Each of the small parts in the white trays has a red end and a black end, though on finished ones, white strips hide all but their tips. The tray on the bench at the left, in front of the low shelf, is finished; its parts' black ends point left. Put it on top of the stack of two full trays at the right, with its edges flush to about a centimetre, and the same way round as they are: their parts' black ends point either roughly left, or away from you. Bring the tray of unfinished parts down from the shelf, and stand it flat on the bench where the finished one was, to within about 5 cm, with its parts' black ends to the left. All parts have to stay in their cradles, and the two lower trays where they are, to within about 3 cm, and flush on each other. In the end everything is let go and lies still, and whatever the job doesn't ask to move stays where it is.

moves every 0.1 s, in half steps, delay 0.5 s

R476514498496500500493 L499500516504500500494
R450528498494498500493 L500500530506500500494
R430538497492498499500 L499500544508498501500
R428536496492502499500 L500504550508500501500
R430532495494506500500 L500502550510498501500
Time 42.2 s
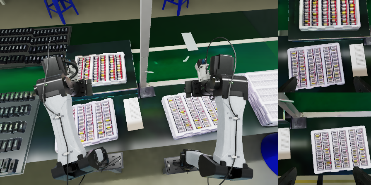C560 R562645342494588548600502509093 L433646343494587549599500512092

R454520498498508500500 L501502534506498498500
R454524500496510500500 L503504534506498498500
R444528502494508500500 L501502542508500499500
R430538501492504499500 L502502548508500501500
R450532502494506500500 L503506536
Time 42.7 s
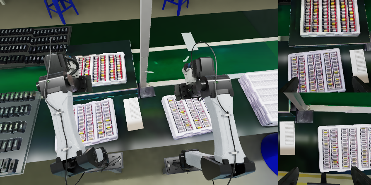C560 R550653341492591540599502515086 L432645350493584554599500513087

R450530502494508500500 L503502536506500500500
R442532501496506500500 L501496542510498501500
R428540502494504502500 L500496550512500501500
R448532500494506500500 L501502538506500498500
R446532500494506500500 L503502536506500498500
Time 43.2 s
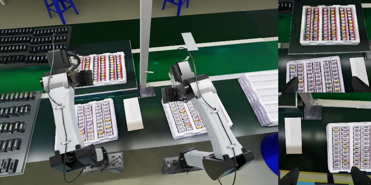C560 R537659340492593535599503515086 L432645358492581558599500513087

R438532501494504500500 L503498542510500501500
R426540500492502499500 L504494550512500501500
R446530502494504500500 L503500536506500500500
R444526502496504502500 L503502538506498498500
R436524503496504502500 L501494544510498501500
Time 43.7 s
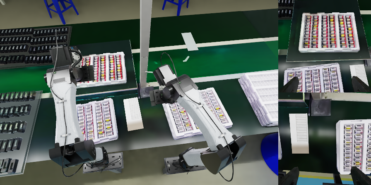C560 R525666340492595529599503515086 L432646366492578563599499513087

R420532502494502502500 L502492550512498501500
R435520507 L501494538508500501500
R431512509500502506500 L501490540510500501500
R423510508499502508500 L502484546514500501500
R409520507497500508500 L502482554516500501500
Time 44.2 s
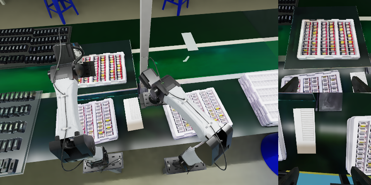C560 R514674338493597522599503516086 L432646373492574567599499514087

R430516503497500508500 L503486540510500501500
R428516502497500508500 L503484540510500501500
R419514504497500510500 L502476548516500501500
R404522502495498508500 L502470556518500503500
R426518500495500508500 L503474542514500501500
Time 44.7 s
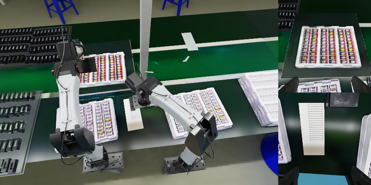C560 R502682338496599516599502517086 L431647382491570571599498514087

R426518498493500508500 L503476542514500501500
R418516502495500510500 L502472548516498501500
R404524498493498508500 L504472556516498501500
R426522494494498506500 L503476544514500501500
R428522492492500505500 L501476542514500503500
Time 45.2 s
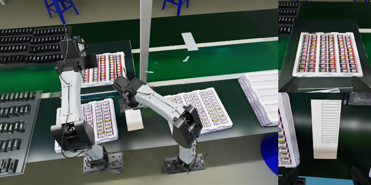C560 R489690338496599511598502518086 L431648389491567574599498514087

R422520496491500507500 L502472546516500503500
R412526495491500507500 L502474552516500503500
R429524490492498505500 L505478544512500501500
R437520489494498504500 L503478538512500501500
R440510493496500506500 L503472536514500501500
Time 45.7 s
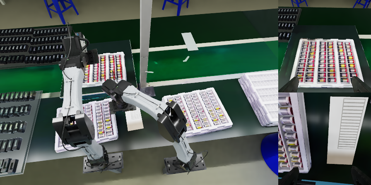C560 R476697338495600505598504519086 L431648397490562578599497515087

R442510495496500506500 L503470534514500501500
R450512492496500506500 L504474530512500501500
R456510493496500506500 L504476528510500501500
R462506493 L504476524510500501500
R464504493 L504474522510500501500
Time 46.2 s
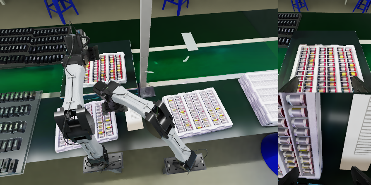C560 R464703338495600500598505519086 L430648404489558581599498515087

R466504493498498504500 L506472523510500503500
R467504491 L506472523510500503500
R466506493 L504474522510500503500
R471504492 L504474520510500501500
R477500492 L503476516510500501500
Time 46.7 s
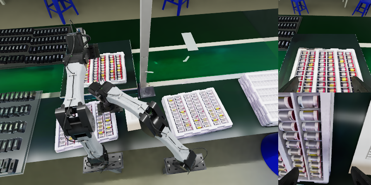C560 R458705338494600498598507519086 L430648408489556582599497515087

R481498492 L505474514508500501500
R483498493 L505476512508500501500
R485498493 L505478510506502500500
R487500493 L505478510506502500500
R492500495 L505482508
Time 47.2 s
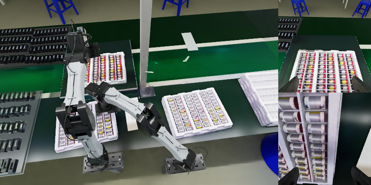C560 R455707338494600497598507520086 L430647410488555583599497516087

L504490506
L502496504
hold
hold
hold
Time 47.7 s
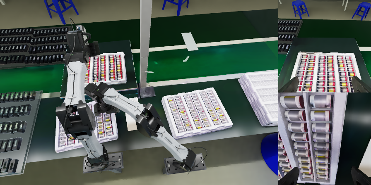C560 R453707337493600497598508520086 L430645411488553584599497516087

R500518500
R500534498
R504534496
R511530493
R506526494
R509528493
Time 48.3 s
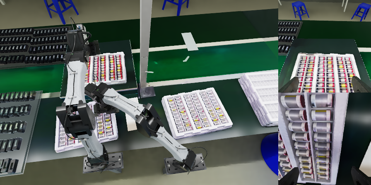C560 R453707337492600496598508520086 L431644412488552585599497515087

R509520493
R504510496
R506508494
R506508496
R506510494
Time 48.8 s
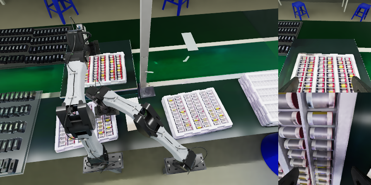C560 R452715337493600496598508520086 L431644412488552585599497515087

R508508497
R510506497
R510504497
R510504497
R510504497
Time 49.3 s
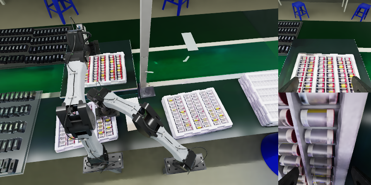C560 R452719336492600495598509520086 L431644412488552585599497515087

R510504497
R510504497
R510504499
R510504499
R510504499500500496460
R510504499500502496460
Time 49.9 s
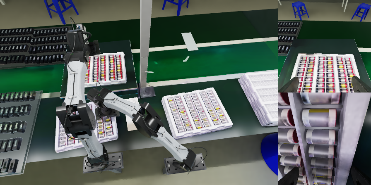C560 R452719336491599495598510520086 L431644412488552585599497515087

R512504501500502496460
R510504501500502498460
R510504501500502498460
R496480498500500506490
R482458495499500514490
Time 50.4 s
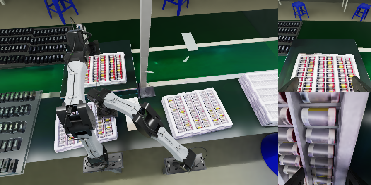C560 R452719336491599495597510520066 L431644412488552585599497515087

R487454491499500514490
R491450485499500512490
R495448484499500510490
R498448480499500510490
R497448482499500510490
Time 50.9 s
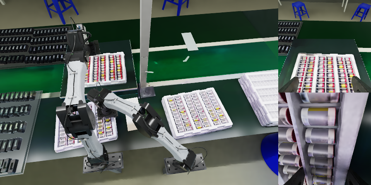C560 R452719336491599495598510520067 L431644412488552585599497515087

R499448482499498508490
R499450484500498506490
R497450486502498506490
R497450488501498508490
R497450488501498508490
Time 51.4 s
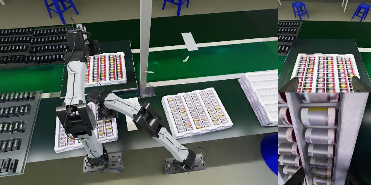C560 R453719335491599495598510519067 L431644412488552585599497515087

R497450490501496508490
R497450492501496508490
R497450492501496508490
R494452494501496508490
R488458497501496510490
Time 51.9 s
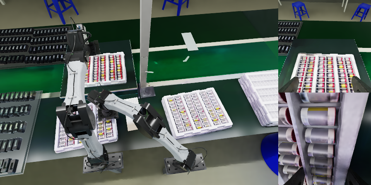C560 R453719334491599495598509518067 L431644412488552585599497515087

R482466501501498512490
R482470501501498512490
R482472501501498512490
R470458500501498518490
R460444501500496524490
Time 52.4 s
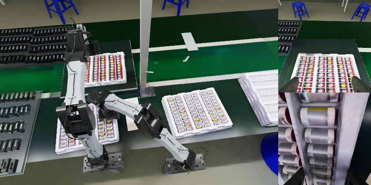C560 R455717332494600495598507518067 L431644412488552585599497515087

R468448501498498524490
R478456504498498522490
R495466508499500518490
R513476511499502514490
R543488513495502510490
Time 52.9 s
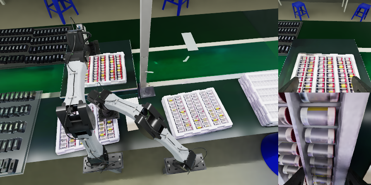C560 R455715332494600495598507519067 L431644412488552585599497515087

R565498521496502506490
R562498527496504506490
R564496531498506506490
R564496531499504508490
R572498526500502506490
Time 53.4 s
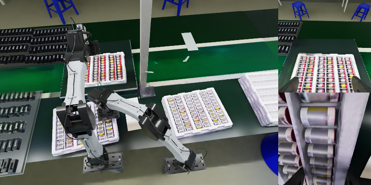C560 R456710331487599496597513522067 L431644412488552585599497515087

R551498520498502506490
R550500522
R558504523498502506490
R575504520
R553504518
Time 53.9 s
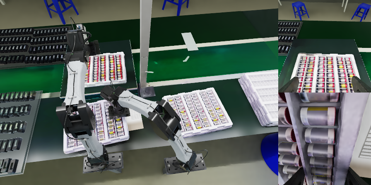C560 R471710334489599495597512521067 L431644412488552585599497515087

R551496520498502504490
R555490518496502504490
R569484513496500504490
R553490512494502504490
R553490512494502504490
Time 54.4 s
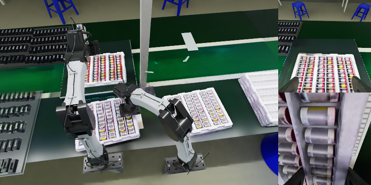C560 R486709337490599496597511521067 L431644412488552585599497515087

R557490511494502504490
R574488508492502501490
R554494506492502503490
R553494510492502503490
R560498509490502503490
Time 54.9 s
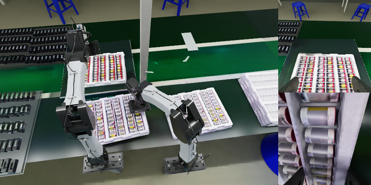C560 R498705340490600498597510521067 L431644412488552585599497515087

R574496506490500503490
R552500504490502505490
R554506504492500505490
R560514505490500505490
R574520502488500505490
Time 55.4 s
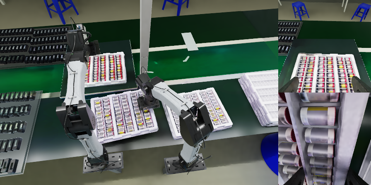C560 R511700343492600499598508520067 L431644412488552585599497515087

R554520500488502505490
R554520498487502507490 L508510503498500500500
R560520499487500507490 L516518505496500502500
R570522497485500509490 L522528506492500501500
R552522496485500509490 L520528506492500501500
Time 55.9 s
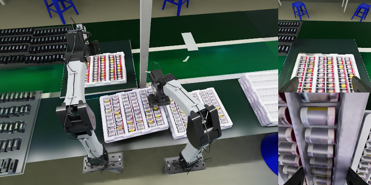C560 R525697345493600500598507520067 L431644412488552585599497515087

R550522496485500509490 L523538508490498501500
R557524494485500511490 L528544506488498501500
R569524495487500511490 L535554509484498501500
R551524494487500511490 L528546504486498501500
R549524494487500511490 L526546504486498501500
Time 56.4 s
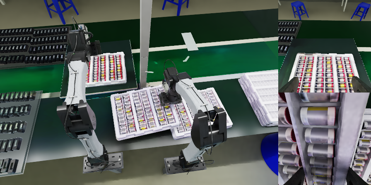C560 R541696348495600501598505519067 L433646412489553584599498514087

R555524494485500513490 L526542504488498501500
R566524497485500513490 L534548507486498503500
R548524500487500513490 L526540504488498503500
R548522508489500513490 L526538506488498503500
R555524510489500513490 L526538506488496501500
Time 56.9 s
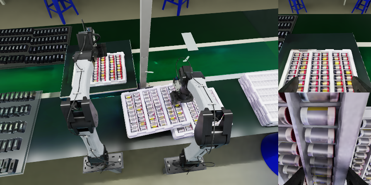C560 R555696350496600502598504519067 L438653414489558581599499514087

R569526513489500515490 L531542508486496501500
R551532510487502515490 L526536504488498501500
R550536508485500515490 L526536504490498503500
R558536507483500515490 L526536504488496503500
R569536509485500517490 L534544507486496503500
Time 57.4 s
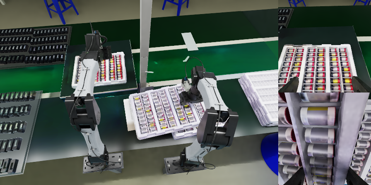C560 R568695349496600501598503520067 L444660416489563576599501514087

R556538508487504515490 L526538506490498501500
R554540506487502515490 L524540504490498503500
R560540505485502517490 L526538504488496503500
R572542508485500517490 L534546507486498503500
R556544502487502517490 L528538506488498503500
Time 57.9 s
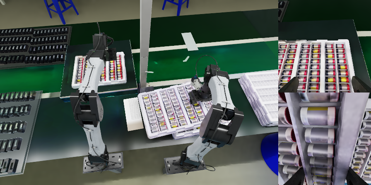C560 R582694351497600502598503520067 L450667418488569572599503514087

R556544500487502517490 L526538504488498503500
R560544501487502517490 L524536506490496503500
R564546505487502517490 L530538506490496503500
R558548499487504517490 L526538502490498503500
R544556495485504517490 L524536502490498503500
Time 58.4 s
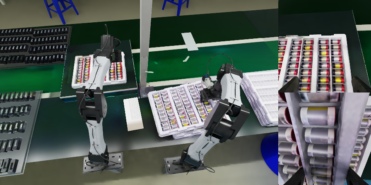C560 R597693352497600502598502520067 L456675420488574566599504513087

R533562495484502519490 L518528501490498503500
R529566494484502519490 L516524501492498501500
R527566492484504519490 L516524501492498501500
R523562490487506517490 L512522499494498504500
R517560491487506517490 L512520499494498504500
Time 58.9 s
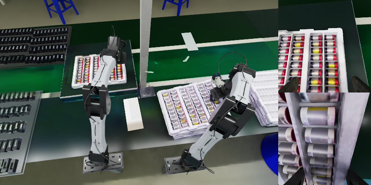C560 R610693354498600502598501520067 L461682421487578561599506513087

R515558491487506517490 L512520497494498504500
R517560493487506517490 L510518499494498502500
R517562493487506517490 L510520497494498502500
R515562491487506517490 L508518497494498504500
R509558491487506517490 L506514494494498504500
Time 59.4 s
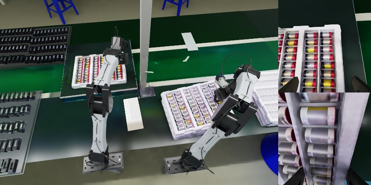C560 R616695354498600502598502521067 L464686422487580558599507513087

R505556490487506517490 L504510496
R503554492487508517490 L502508496
R503556492487508517490 L502510496
R501556490487508517490 L502512494
R501556490485508517490 L502510496
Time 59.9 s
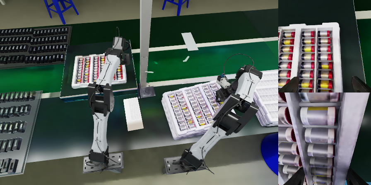C560 R619696354498600502598502522067 L465688423486581557599507514087

R499552490487506517490 L502506496
R496542494489506513490
R494526496493504510490
R494510500498502506490
R496502500
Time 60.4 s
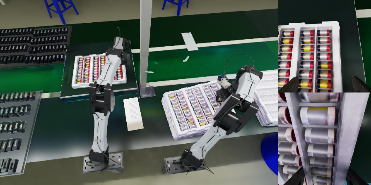C560 R620697354497600501598503521067 L466688423485582556599508514087

hold
hold
hold
hold
R498510496 L504518500500502500500
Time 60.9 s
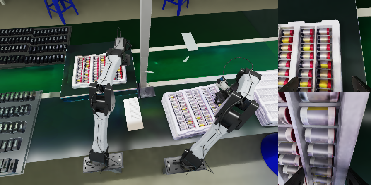C560 R620703353491599496598510519067 L466689422485582555599509514087

R496518496496500500490 L506534500
R496518496 L506536498
R496520494 L503540492
R494522494 L502534498
R495522492 L498536494
R493524489 L498528494
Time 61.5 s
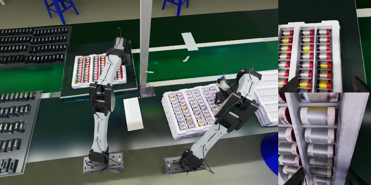C560 R620703354490599496598510519067 L466690423485581556599508514087

R493524489 L498524494
R493522489 L500518496
R493522491 L500518496
R493522489 L500520496
R493520489 L498520494
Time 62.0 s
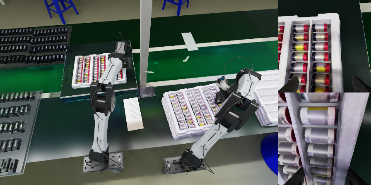C560 R620703354491600497598509518067 L467697423485582555599509514087

R493520489 L498512494
R493518491 L498510494
R493518491 L498508494
R495512492 L500508494
R498508496 L501508492
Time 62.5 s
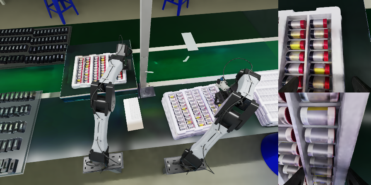C560 R620705354491600497598510518067 L467700423485582555599509514087

R500504498 L500508494
L501506492
L501506490
L501506490
L501506492
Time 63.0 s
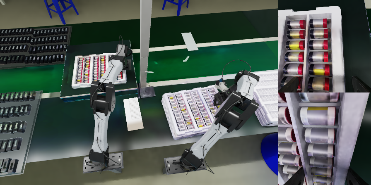C560 R620706353490599495598511518067 L467701423485582556599509514087

L500504494
L500506494
L500502498
L500502498
R508510495494500494490 L500504502
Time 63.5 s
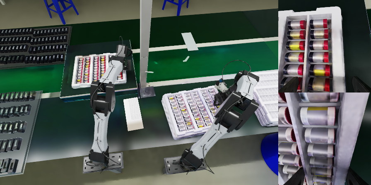C560 R620707353490599495598510518067 L467701423484581557599509514087

R519518489491500489490 L500506506
R517516489491500491490 L500506506500502498460
R515516489491500491490 L500506506500502498460
R515516489491500491490 L504508504498502496460
R515516489491500491490 L504508504498502496460
R515516489491500491490 L506508506498502496460
R515516489491500491515 L506508504
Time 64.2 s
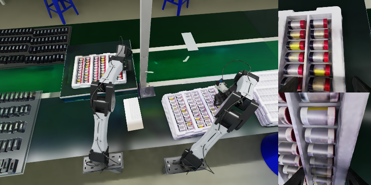C560 R620707352491599494598510518067 L466701423484581557599510514077

R515516489490500493515 L506506506
R513516487490500493513 L508506505
R511510493494498496500 L510506505
R506504496 L508506505
R504500500 L506508504
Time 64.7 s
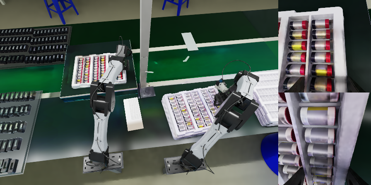C560 R620707352491599494598510518067 L466701423483581557598510514066

R498470504504500500500 L495478510506502504490
R493440508506500504500 L487448515513500511490
R493412513510500505500 L489446513511500511490
R492396523516500503500 L491444511511500511490
R494414526518500503500 L489442513511500511490
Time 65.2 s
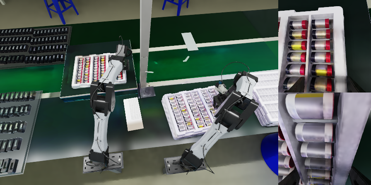C560 R621709350493599490598508517080 L466701423484581556598510514066

R489426513516500501500 L489442511511500511490
R484436501514500501500 L489442511511500511490
R481436492512500499500 L491442511511500511490
R481430492514500497500 L491442511513500511490
R481430490514500497500 L491440511513500511490
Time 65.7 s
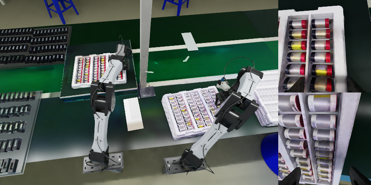C560 R620699350491599488598511517080 L466701423484582555598510514066

R481438490514500499500 L491440511513500511490
R483450493512500499500 L491440511513500511490
R483454493510500501500 L491440511513500511490
R483456493510500501500 L491440511513500511490
R486460497510500499500 L493446511511500509490
